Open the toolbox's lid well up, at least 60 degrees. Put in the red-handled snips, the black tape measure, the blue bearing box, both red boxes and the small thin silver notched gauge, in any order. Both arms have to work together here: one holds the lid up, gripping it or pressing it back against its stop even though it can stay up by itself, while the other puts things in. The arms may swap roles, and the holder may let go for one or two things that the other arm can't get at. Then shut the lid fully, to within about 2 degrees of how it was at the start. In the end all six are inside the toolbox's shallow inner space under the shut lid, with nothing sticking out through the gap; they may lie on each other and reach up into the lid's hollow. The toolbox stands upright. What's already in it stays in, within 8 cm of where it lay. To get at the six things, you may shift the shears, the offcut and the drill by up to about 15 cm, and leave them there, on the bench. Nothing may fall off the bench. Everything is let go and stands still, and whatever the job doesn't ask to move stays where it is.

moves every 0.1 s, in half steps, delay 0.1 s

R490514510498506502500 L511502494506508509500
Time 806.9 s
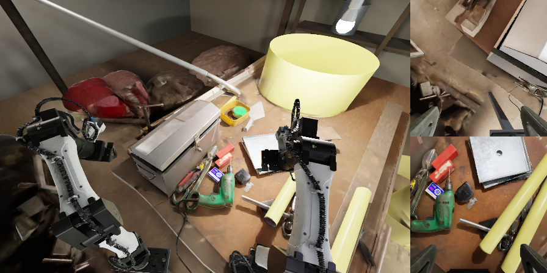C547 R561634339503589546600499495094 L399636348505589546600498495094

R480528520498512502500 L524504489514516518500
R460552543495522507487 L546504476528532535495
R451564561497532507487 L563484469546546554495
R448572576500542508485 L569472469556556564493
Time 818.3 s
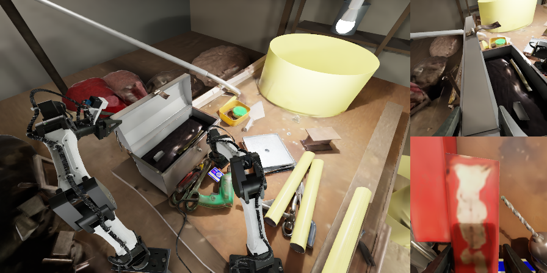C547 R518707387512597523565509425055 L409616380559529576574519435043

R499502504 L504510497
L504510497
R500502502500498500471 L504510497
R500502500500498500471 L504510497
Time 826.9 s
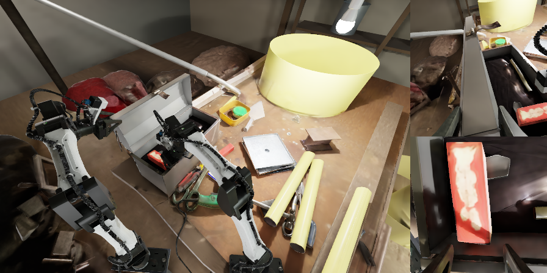C547 R462662359461591513566518573057 L409616380559529575574519435043

R683528528489606496509
R665546538496602499506
R657546539500600500509
R656538544506600501507
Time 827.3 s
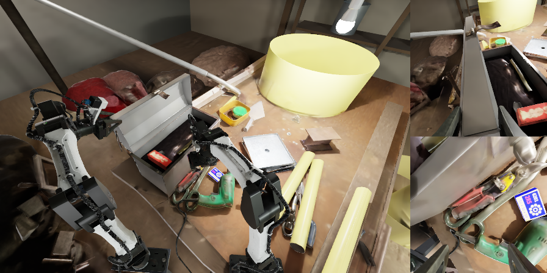C547 R492671358476596515594519529068 L409616380559529575574519435043

R657530547508600500510
R660534545508598498507
R662538542505598495510
R665542538505596493507
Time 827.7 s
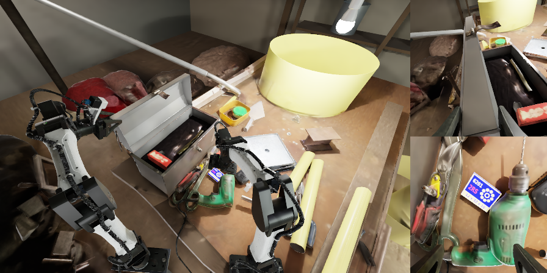C547 R517683361488598517597516479080 L409616380559529575574519435043

R661546536502596491509
R658558535500596490506
R615566534500568492500
R575574527500542492500
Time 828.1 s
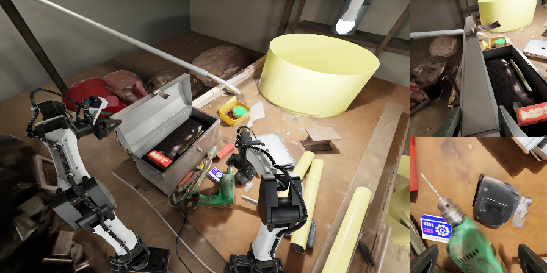C547 R541692364498598517577512437090 L409616380559529575574519435043

R537548521503518493500
R523518522507510493500
R516500519509506492500
R515496515507506493500
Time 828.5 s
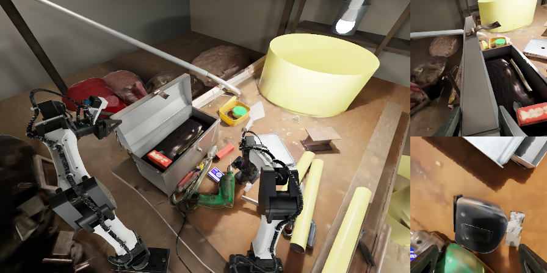C547 R546700366500599516570511429090 L409616380559529575574519435043

R516498509505504493500
R516498507503504493500
R513498505503504493500
R511500504501504496500
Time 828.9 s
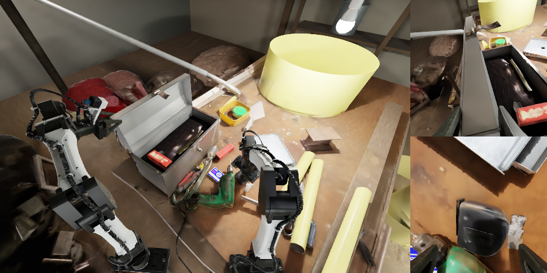C547 R547700367502598518569511429090 L409616380559529575574519435043

R509500502
R504500501
hold
hold
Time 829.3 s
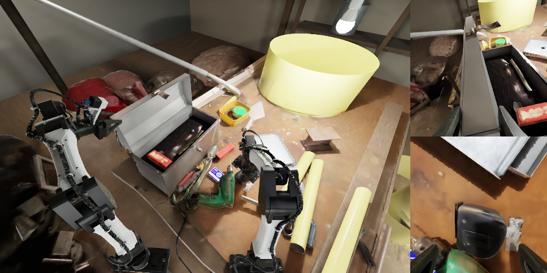C547 R547700367504598518568511428090 L409616380559529575574519435043

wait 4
R505508505505504495500
R508516511512508487500
R513532514515512483500
R513540516516512480500
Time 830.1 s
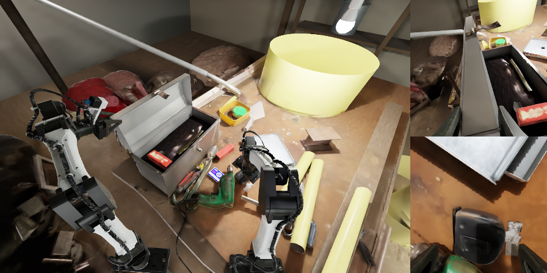C547 R549702368507598520566510426090 L409616380559529575574519435043

R511536522514508487500
R503532524511504492500
R496524519507500494500
R492516510505498497500
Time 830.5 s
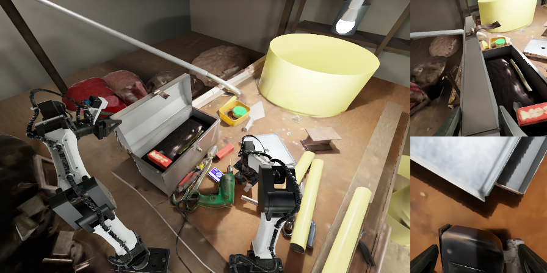C547 R552708369514596523563510423090 L409616380559529575574519435043

R491510504
R490506502
R490504502
R490504500
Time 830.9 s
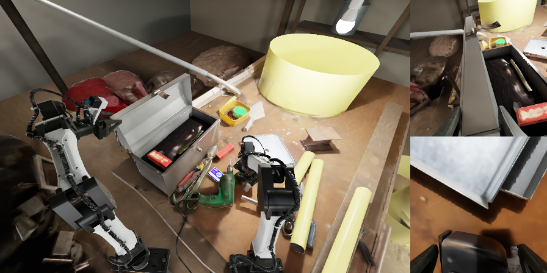C547 R552709370515596525562511423090 L409616380559529575574519435043

R489504498
R491504498
R493504497500498498466
R498502498500500500466
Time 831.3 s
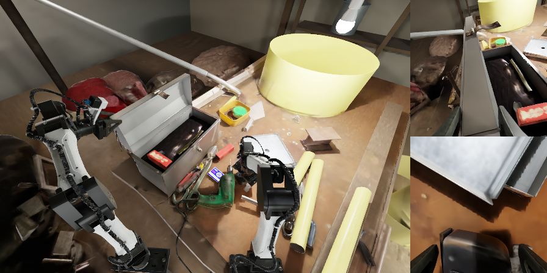C547 R551709370515596525563510423083 L409616380559529575574519435043

R500500500500500500481
R500500500500500500487
R500500500500500500487
R500500500500500500487
R509494502
R519486504
R517474505
R513460503
R513436502
R513412502
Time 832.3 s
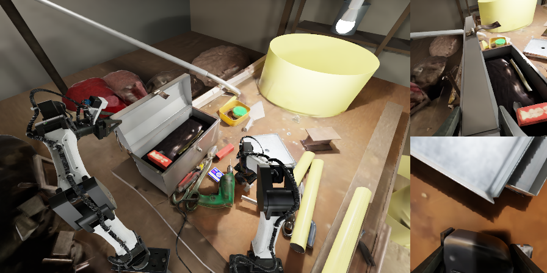C547 R551709370515596525564510423070 L409616380559529575574519435043

R513374505
R513344505506498501490
R513362505508498500490
R511398496506498501490
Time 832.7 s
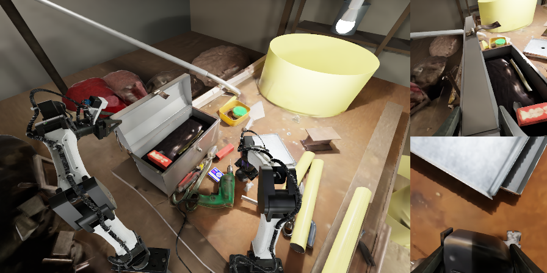C547 R551698371515596524564509423070 L409616380559529575574519435043

R511442485
R511460483
R511458492
R510456498
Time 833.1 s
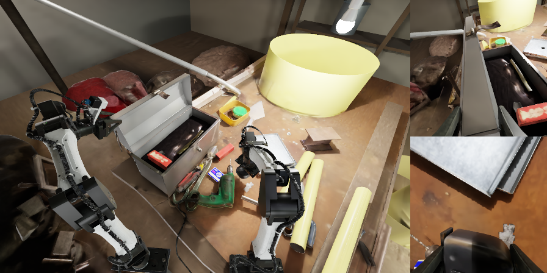C547 R552694370515596523564508423070 L409616380559529575574519435043

R509456502508500500490
R504460507508500500490
R499474506506500501490
R499494504
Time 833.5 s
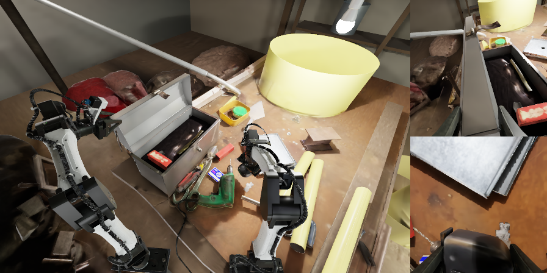C547 R553688370516595526564510424070 L409616380559529575574519435043

R498506498
R498508498
R498508500
R498508500
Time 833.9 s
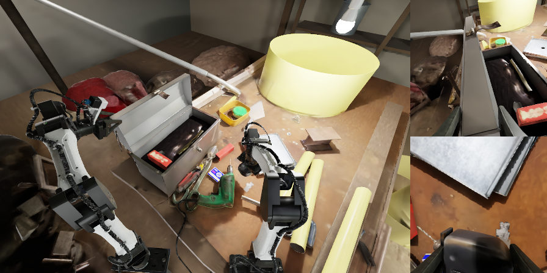C547 R553687370515595526564510424070 L409616380559529575574519435043

R498508500
R498508500
R498508500
R498508500
R500508500
R469486508504488501490
R440466518506476501490
R396434532514458499490
R358404545520442500490
R341386549522434499490
R342382545522434499490
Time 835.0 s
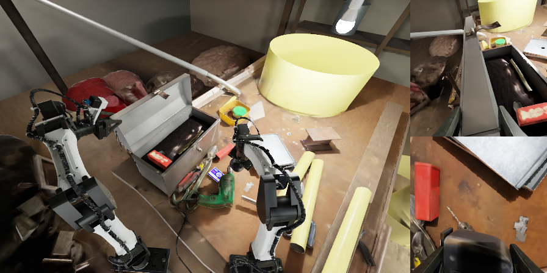C547 R538679375509593535577515438070 L409616380559529575574519435043

R347388540520434498490
R348404537515434495490
R346420536511432494490
R344426534511432492490
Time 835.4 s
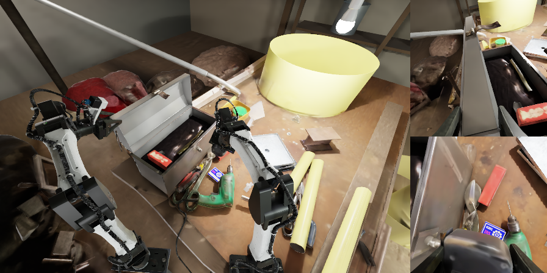C547 R513658384494587550593523470070 L409616380559529575574519435043

R347432531513430493490
R349436531517430494490
R359472527521422494490
R364506526525414493490
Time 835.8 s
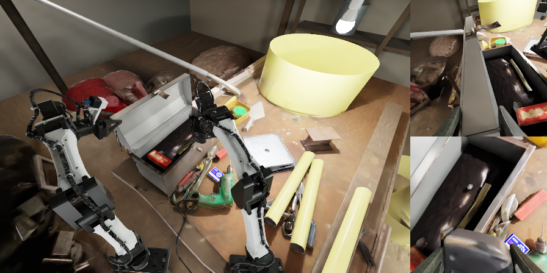C547 R490644392478580555597523505070 L409616380559529575574519435043

R374554522522402489490
R369568537527396494490
R371574547535400501490
R373572548540408506490
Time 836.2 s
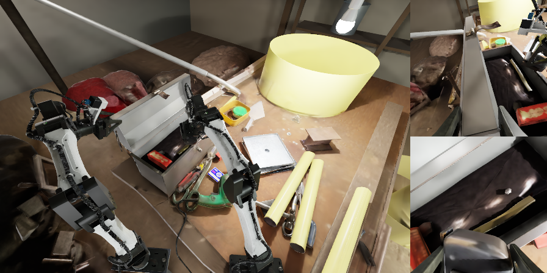C547 R475653394461581545587517546070 L409616380559529575574519435043

R396550542535434509490
R413544536524458509490
R430538529516474509490
R440518525514482509490
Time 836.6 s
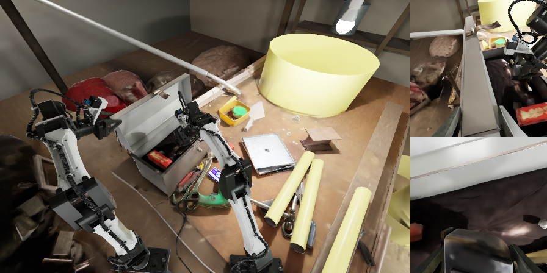C547 R466665399450578538571512569070 L409616380559529575574519435043

R449492519517486511490
R456490515515490511490
R461492510512490510490
R461492510512490510490
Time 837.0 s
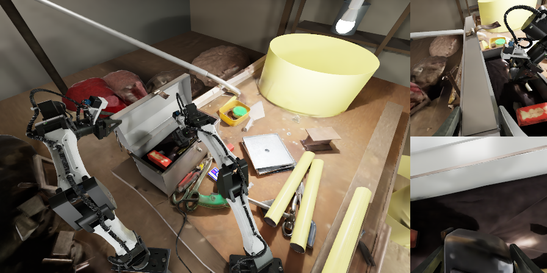C547 R463667401448577538569511571070 L409616380559529575574519435043

R465494507510492508514
R465494507510492508513
R469496506508492509510
R478504504503494505500
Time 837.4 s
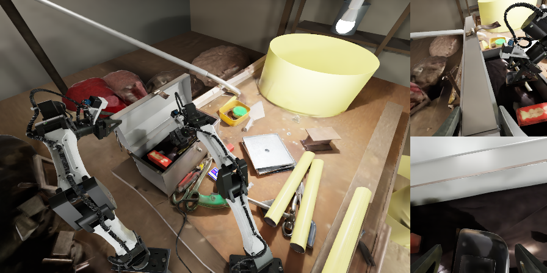C547 R460665401445574540567511573082 L409616380559529575574519435043

R493512504
R501516504
R505516503
R504514501
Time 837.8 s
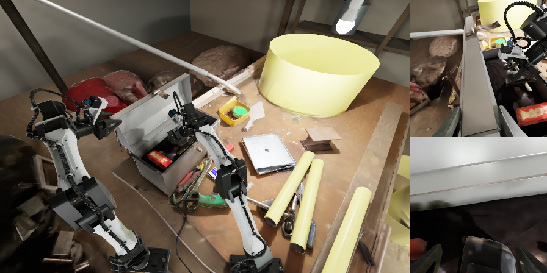C547 R458665402443572540565511575082 L409616380559529575574519435043

R504506501
R506498501
R506496501
R504498499
R504498499
R502498498
R504498499
R502498498
R502496498
R502498498
R504498499
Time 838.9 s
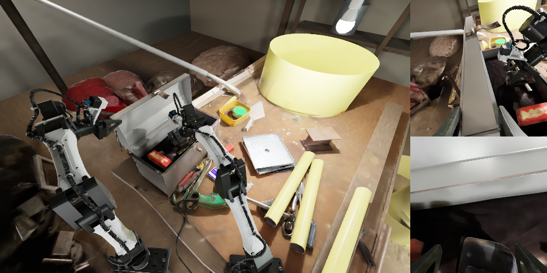C547 R458666402443572539565511575082 L409616380559529575574519435043

hold
hold
hold
hold
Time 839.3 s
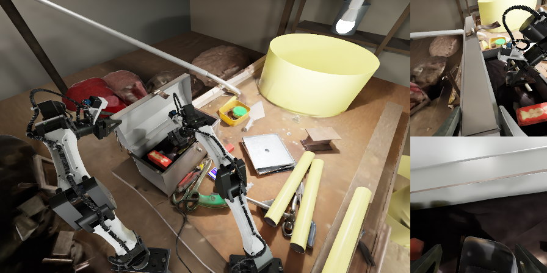C547 R458666402443572539565511575082 L409616380559529575574519435043

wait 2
R511482492
R523464483
R548436466
R572404451
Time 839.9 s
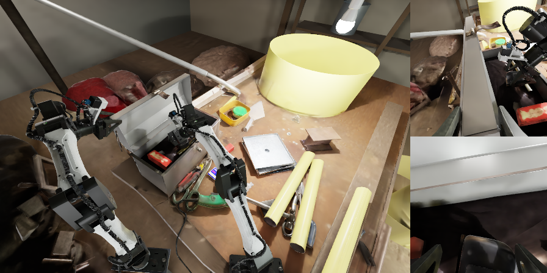C547 R459667401444573538565512575082 L409616380559529575574519435043

R612404438500518500500
R638418437498534500500
R662462434492552500500
R668486453496566501500
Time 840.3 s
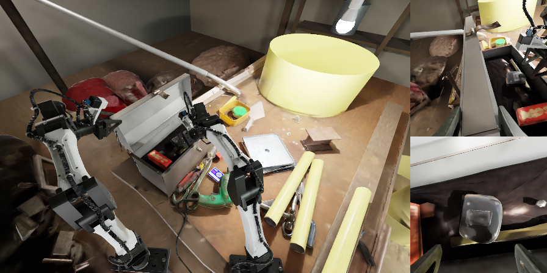C547 R475659389449578537571514569082 L409616380559529575574519435043

R671520459494578499500
R668536462493586497500
R657550460493596495493
R652560455493604493493
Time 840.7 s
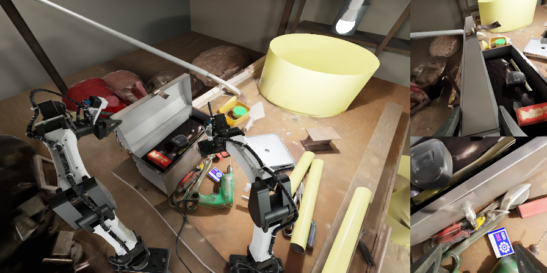C547 R501666378467585542591517538081 L409616380559529575574519435043

R651572451490610492490
R655578448490614490494
R659582447489616488491
R659586441489616488494
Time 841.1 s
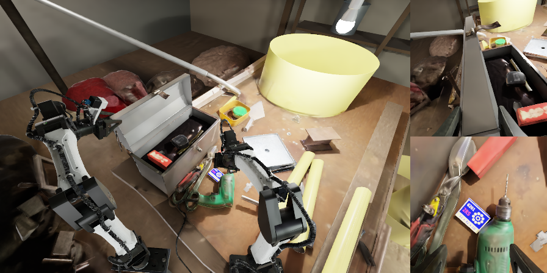C547 R522682366494592538599511489069 L409616380559529575574519435043

R655586440489616486491
R651590438487616484494
R617584462493586487500
R587588476498556488500
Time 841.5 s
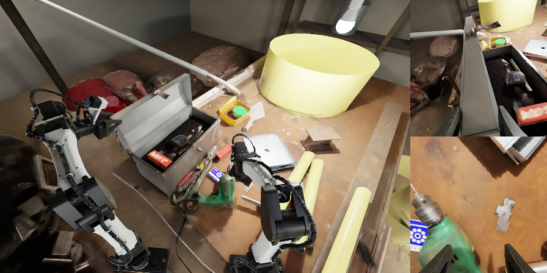C547 R544696357516595525580502440059 L409616380559529575574519435043

R552562485500530490500
R532530496504516491500
R523510501507512493500
R522508496505510493500
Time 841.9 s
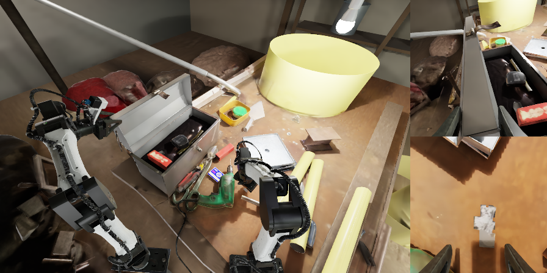C547 R549704356521596520570500429059 L409616380559529575574519435043

R523508491502510491500
R522510487500508492500
R518508488498508492500
R513504491499504496500
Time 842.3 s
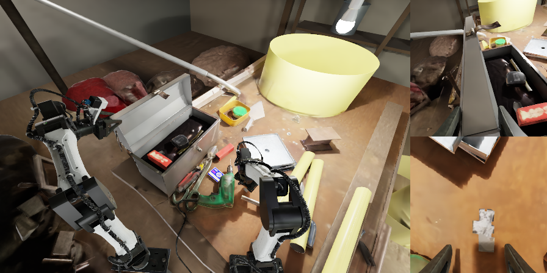C547 R551705356523595521568499427059 L409616380559529575574519435043

R507500496
R504500497
hold
hold
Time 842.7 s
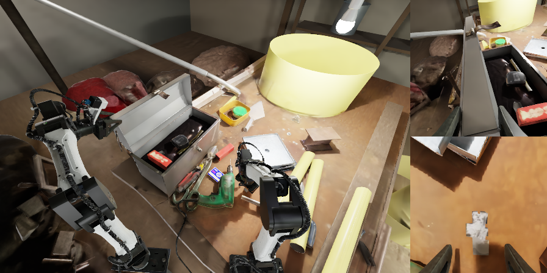C547 R552705355525595520567498426059 L409616380559529575574519435043

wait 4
R499504506
R502510512
R503514514
R503520514
R504524511
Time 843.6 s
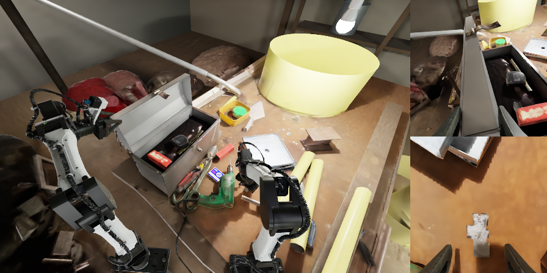C547 R553706356525595521567499426059 L409616380559529575574519435043

R504528511
R504528511
R504530507
R503530504
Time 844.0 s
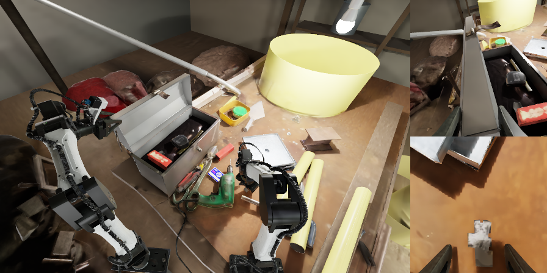C547 R554708357525594521566499425059 L409616380559529575574519435043

R502532502
R499530496
R496530493
R494524493
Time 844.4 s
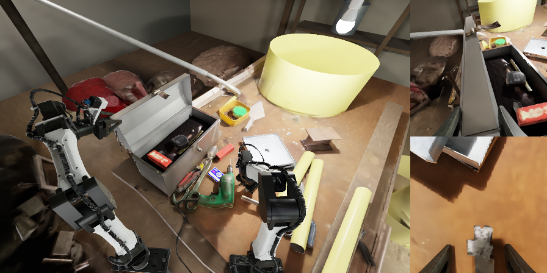C547 R554711357525594521566499425059 L409616380559529575574519435043

R495520497
R495518495
R495518495
R495518495496496501500
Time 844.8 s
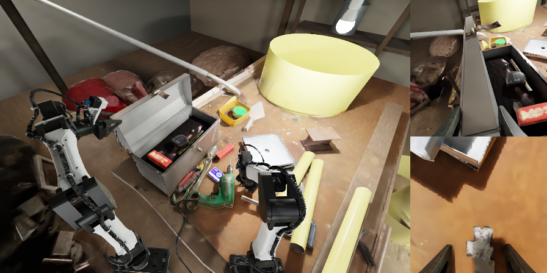C547 R554711358525594522566500425059 L409616380559529575574519435043

R494518493496496501500
R494518493496496501500
R494518493494496501500
R496518493494498501460
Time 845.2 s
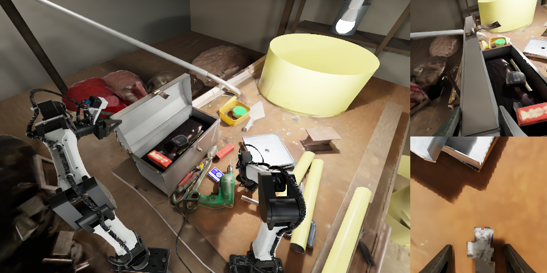C547 R554711358525594523567500425059 L409616380559529575574519435043

R496518491494498501460
R494518489494498501476
R493518487493498504488
R493518487493498504488
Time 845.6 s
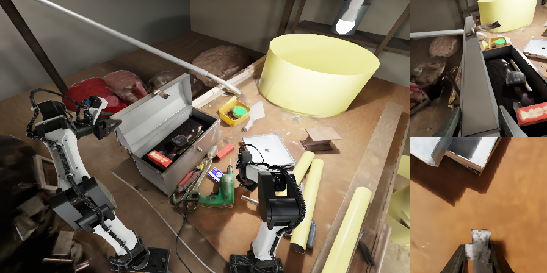C547 R555711358526594524567500425030 L409616380559529575574519435043

R495518487493498504488
R493500487493498504490
R495486487493498504490
R495456487493498504490
R494426489495498503490
R494382489495498503490
R496340499
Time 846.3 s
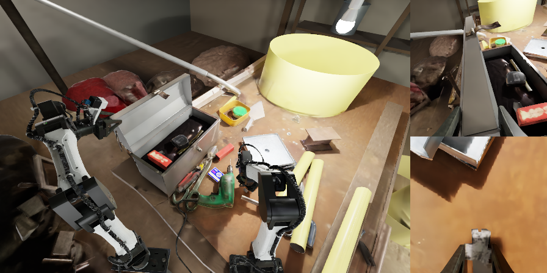C547 R554709357526595519567497426030 L409616380559529575574519435043

R496360503
R496406493
R497456476
R498472478494498501490
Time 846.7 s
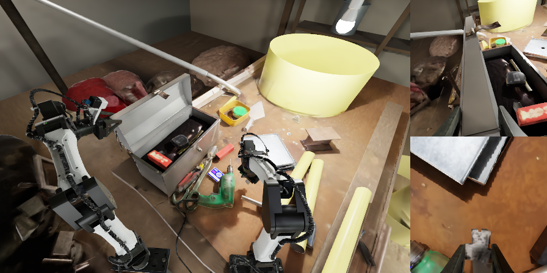C547 R554694359526594523567500426030 L409616380559529575574519435043

R498470488
R496468493
R498468498
R497470505
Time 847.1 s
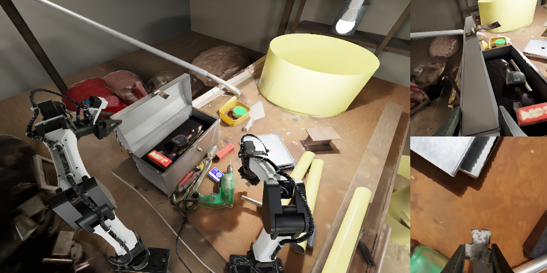C547 R554694356525595519567496426030 L409616380559529575574519435043

R498478509
R499490504
hold
hold
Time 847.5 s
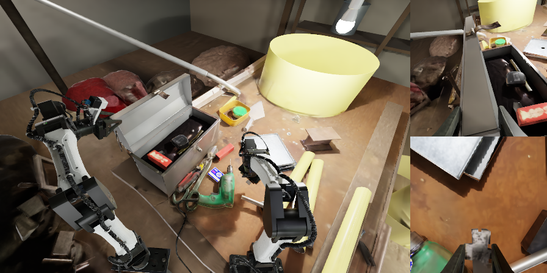C547 R554691357525595521568499426030 L409616380559529575574519435043

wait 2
R475484519504490499490
R451466539508478500490
R414440567516462499490
R386430581518448498490
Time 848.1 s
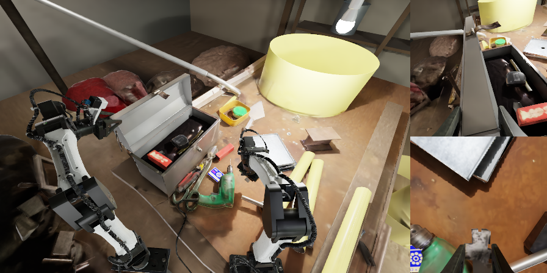C547 R550686361524594526572501430030 L409616380559529575574519435043

R373430585516442499490
R373438587514440497490
R375450587511440496490
R373454585509438494490
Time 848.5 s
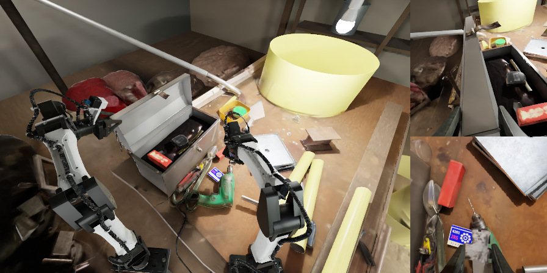C547 R531669375513588545589510455030 L409616380559529575574519435043

R369450588511438494490
R367448590513436493490
R367454589513436493490
R365460589513436491490
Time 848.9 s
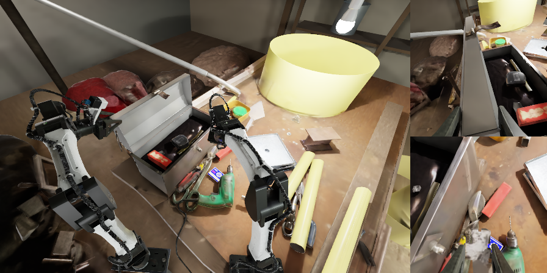C547 R510655390498582557598513486030 L409616380559529575574519435043

R365490587514430491490
R362520585516426491490
R364572583518416490490
R361600590525408491490
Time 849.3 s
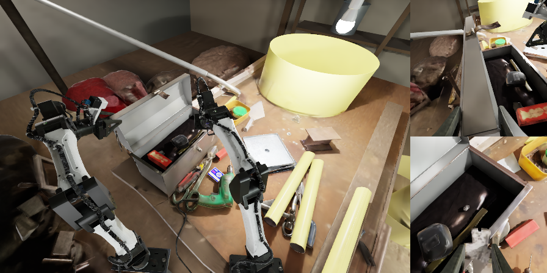C547 R492646405480574564598510519030 L409616380559529575574519435043

R369616586532406496490
R373606589543408501490
R411574565534434505490
R446556544521458504490
